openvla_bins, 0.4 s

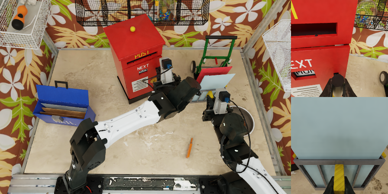R 263 3 730, -9 -77 63, 100 -9 3, 12. L 58 -102 719, -26 -73 63, 96 -25 11, 17. Camera 855, -2 -45 -89

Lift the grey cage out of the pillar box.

128 128 129 128 128 128 1 128 128 128 129 128 128 29
